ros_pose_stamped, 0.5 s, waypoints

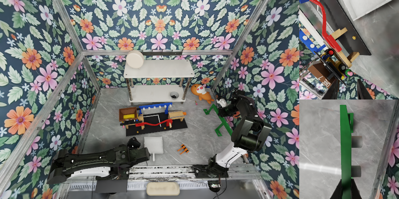R 346 -449 137, 25 4 -97, 17 -99 0, 11. L 158 178 147, 78 -1 -63, -53 51 -67, 31. Camera -125 84 908, 63 -1 -78, -2 -100 0
right_pose: {position: {x: 0.3455, y: -0.4487, z: 0.1374}, orientation: {x: -0.988, y: -0.082, z: -0.129, w: 0.011}}
right_gripper: {position: 0.0112}
left_pose: {position: {x: 0.1575, y: 0.1785, z: 0.1467}, orientation: {x: -0.443, y: 0.785, z: -0.217, w: 0.374}}
left_gripper: {position: 0.0308}

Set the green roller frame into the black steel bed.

right_pose: {position: {x: 0.2542, y: -0.3000, z: 0.2292}, orientation: {x: -0.934, y: -0.303, z: -0.173, w: 0.071}}
right_gripper: {position: 0.0000}
left_pose: {position: {x: 0.1570, y: 0.1786, z: 0.1461}, orientation: {x: -0.443, y: 0.787, z: -0.216, w: 0.372}}
left_gripper: {position: 0.0314}
